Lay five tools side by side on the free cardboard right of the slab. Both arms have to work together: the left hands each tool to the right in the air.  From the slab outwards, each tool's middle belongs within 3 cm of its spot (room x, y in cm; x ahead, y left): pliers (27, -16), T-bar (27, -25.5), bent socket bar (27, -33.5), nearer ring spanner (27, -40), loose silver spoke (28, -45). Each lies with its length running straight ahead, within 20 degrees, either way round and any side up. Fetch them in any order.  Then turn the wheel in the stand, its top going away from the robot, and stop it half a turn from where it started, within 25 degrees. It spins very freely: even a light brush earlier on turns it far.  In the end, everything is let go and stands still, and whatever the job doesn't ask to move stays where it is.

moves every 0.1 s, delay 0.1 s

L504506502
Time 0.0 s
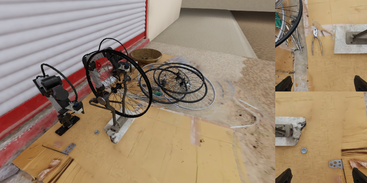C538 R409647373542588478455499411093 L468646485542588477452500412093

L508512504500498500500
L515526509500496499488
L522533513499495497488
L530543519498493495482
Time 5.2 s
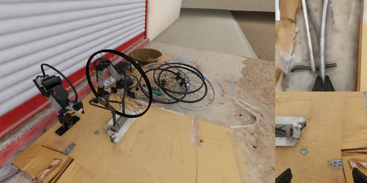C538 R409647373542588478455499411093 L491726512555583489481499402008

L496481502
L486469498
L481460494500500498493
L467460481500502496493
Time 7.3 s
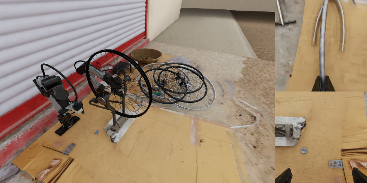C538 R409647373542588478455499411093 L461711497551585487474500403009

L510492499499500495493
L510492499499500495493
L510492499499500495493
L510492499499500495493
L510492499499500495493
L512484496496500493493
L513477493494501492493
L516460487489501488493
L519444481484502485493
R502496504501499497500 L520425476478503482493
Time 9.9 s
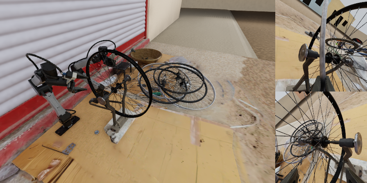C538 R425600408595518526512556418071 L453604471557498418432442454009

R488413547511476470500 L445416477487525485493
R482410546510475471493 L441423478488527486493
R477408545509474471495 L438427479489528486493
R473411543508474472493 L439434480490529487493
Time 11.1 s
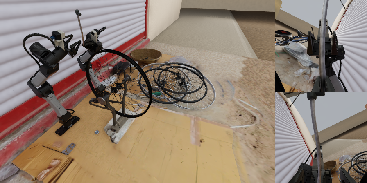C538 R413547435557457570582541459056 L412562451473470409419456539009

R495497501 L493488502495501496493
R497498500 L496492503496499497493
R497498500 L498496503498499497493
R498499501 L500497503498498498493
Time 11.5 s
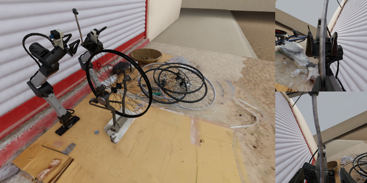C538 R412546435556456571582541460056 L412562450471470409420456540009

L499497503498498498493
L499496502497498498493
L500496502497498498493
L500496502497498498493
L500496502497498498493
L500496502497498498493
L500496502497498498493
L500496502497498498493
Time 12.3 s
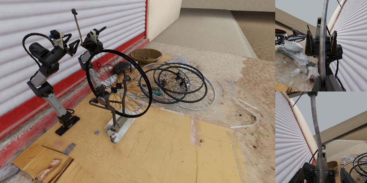C538 R412546435556456571582541460056 L411562451470470409420457541009

L501496501497498499493
L502497500
L503498500
L504499499
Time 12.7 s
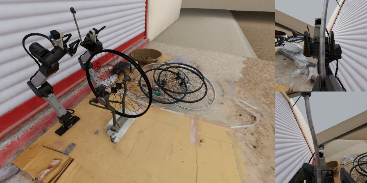C538 R412546435556457571582541461056 L410561451470469410419459541009

L504499499
L504499499
L504499499
R501498503 L505499498
R502496506501501499500 L505499498
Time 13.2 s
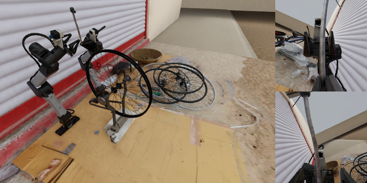C538 R412547435556457571582542461056 L410561451470469410419459541009

R504492512 L505499498
R509490516501503498500 L505499498
R517490517500504499500 L505499498
R526493515500505501500 L504499499
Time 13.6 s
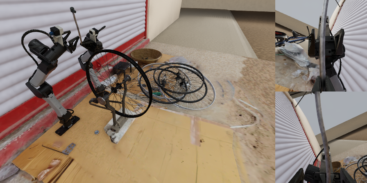C538 R409542443552454572585539464056 L411561451470469410418459541009

R532498510500506503500 L504500499
R533501508500506503500 L503501499
R526504503500506503500 L502501498
R518504501499505501500 L502501499
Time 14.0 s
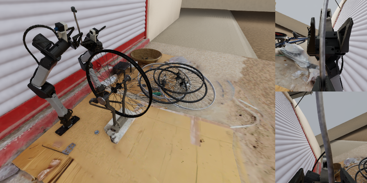C538 R416540447554455571583541463056 L411561451471468410418459541009

R511503499499504500460
R506501500499502499460 L502501499
R505500501499501498463
R505500501499501498483
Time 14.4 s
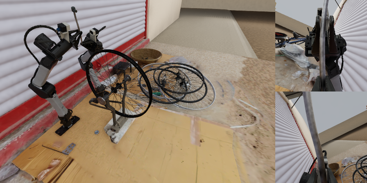C538 R418541446557456569581542460011 L411560451471468410418459541009

R504500502499500499491 L502501499
R503500502501499501492 L501502498
R502500502502499501492 L501502498
R502500502 L501502499
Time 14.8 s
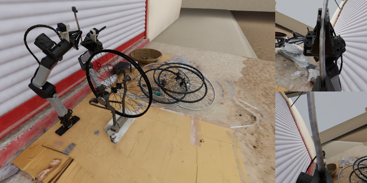C538 R418541446557456569582539457009 L411560451471467410419458541009

R502500502 L502502499
R502500502 L502502499
R502500502 L501502499
R503500501 L501502498
R503500501 L502502498
R503500501 L502502498
R503500501 L502502498
R503500501 L502502498
R503500501 L502502498
R503500501 L502502498
R503500501 L502502498
R503500501 L502502498
R503500501 L502502498
R503501500 L501502498501500499524
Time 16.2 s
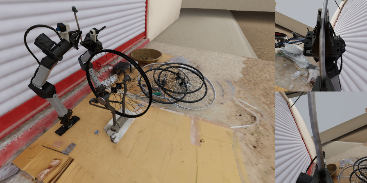C538 R418541446557456569582539458009 L411560452472467410419458541009

R503501500 L501502499501500498524
R503501500 L501502499501500499518
R501498497498501498492 L500503499
R499497497497502496492 L500504498503502501500
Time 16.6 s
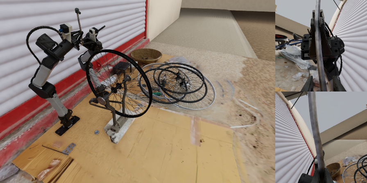C538 R419542447557456569580546462009 L411559452472466410417461540030

R496496497497502495492 L500504498503502501500
R493495497496503494492 L500505498503502501500
R491493497496503492492 L500505498503502502500
R491493497496503492492 L501506500504502502500
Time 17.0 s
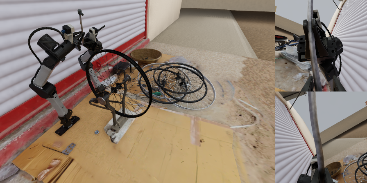C538 R421543447558458569579548463009 L410559452472466410417462541030

R490492497496503492492 L502507502504502502500
R486495491495505494492 L504508505504502503500
R481498485493507496492 L504510508504504503500
R472507476490511500492 L509514511506501504500
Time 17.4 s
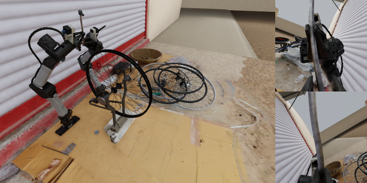C538 R422544446561459568577550461009 L413559454475464410416463538031

R461513471488514503492 L512517513508498504500
R455526471485517507492 L528523511511491506500
R458539473484518511492 L545529507513485509500
R475557473484518516492 L560537506515481512500
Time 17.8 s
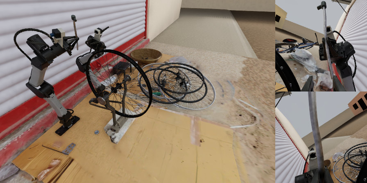C538 R411549434577470557562555444009 L423563458488466407411461525031

R492569470486518520492 L570545506516481514500
R509577465487517523492 L576554507516482516505
R516578460488516522492 L578560509515483517505
R521579456488514521492 L575565511514485516500
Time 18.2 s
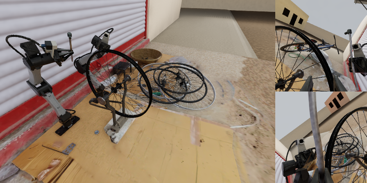C538 R410570422592494539534563430009 L443572462514476404412453499035

R519576456487512520492 L574570512513486517500
R516569457485510517492 L570574513513488516500
R516564456483508515492 L565574514513488515500
R516564453483506515492 L558575513514488514500
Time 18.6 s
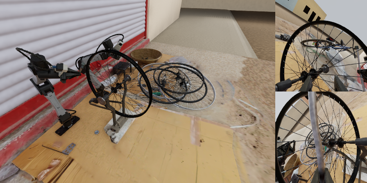C538 R419597406594522524503567426009 L467592466533490406421443478035

R515562452483505515492 L554578512514488514500
R513561451483503515492 L549583510516489515505
R512561451483502516492 L546586509518490515505
R509560451483500516492 L540588507520491515500
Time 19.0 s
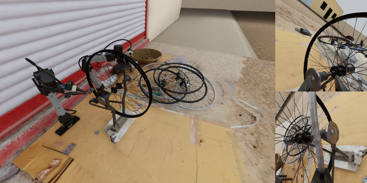C538 R424620391588546515481561423009 L485613470547508412433439458039

R508560450484499516492 L534590504522493515500
R505561449484498516492 L527592502525495516500
R503562449485498516492 L522592500527497516500
R500562449486497516492 L517592500529499517500
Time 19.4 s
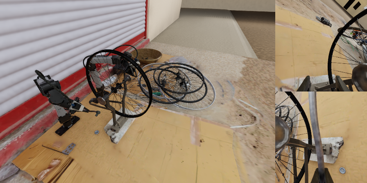C538 R426644376573568508464549421009 L497640472553536423447444437039

R500560447486496516492 L513588501530500516500
R498559444486496515492 L509582503530501515505
R497559443486495515492 L507575504530501514505
R493560443487495515492 L505569507530502513500
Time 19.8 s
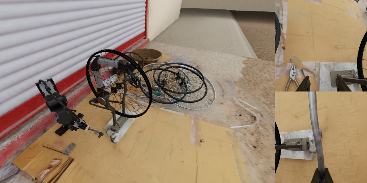C538 R424668362554584504452534419009 L502668472546566441455460420043

R492560442488495516492 L504567508530503513500
R488561442488495516492 L503567510529503514500
R486562442489495516492 L502567512529503515500
R483560445489495515492 L501561512527502514500
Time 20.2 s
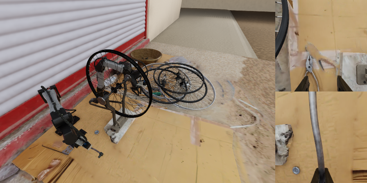C538 R420690347532595499446517418009 L505690475536587465456483412043

R483559447490494514492 L499555513524502513500
R486550457491494509492 L497542511518501511500
R489543466493494506492 L497532509513501510500
R493535476494494501492 L496518504507500507500
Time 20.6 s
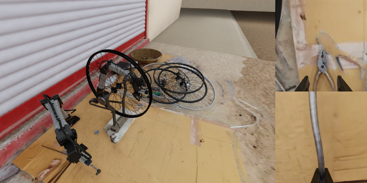C538 R415710336515599494445503417009 L506705479527595486455500411043

R497530481495494499492 L495509500502500506500
R499527486497495497492 L493504497499500505500
R501525488498495496492 L492503495498500505500
R501516490498495496492 L492503495497500506500
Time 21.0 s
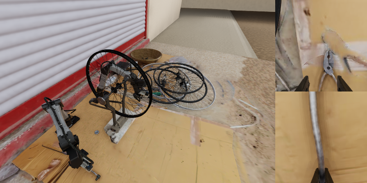C538 R414718334513599490446499416009 L507706480527596491455504411043

R500512492500496496492 L492503494497500506500
R498510495501496497492 L492503494496500506500
R498509496502496498492 L492504494496500506500
R497508497502496498492 L492504494496500506500
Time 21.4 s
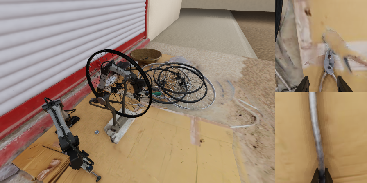C538 R415719332515598488446498416009 L507706480527596491455504411043

R496507498502496498492 L491504493496501506500
R496507498503496498492 L491504493496501506500
R496507498503496498492 L491504493496500506500
R496507498503496498492 L491504493496500506500
